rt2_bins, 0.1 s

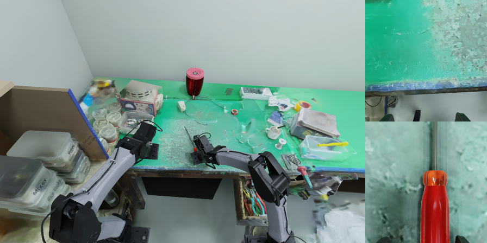R 403 0 27, 48 21 -85, 40 -92 0, 57. L 316 241 183, 50 0 -87, 0 -100 0, 54. Camera -105 77 868, 67 2 -74, 6 -100 3

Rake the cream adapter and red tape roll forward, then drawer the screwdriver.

0 128 128 127 128 128 128 98 128 128 128 128 128 128 103
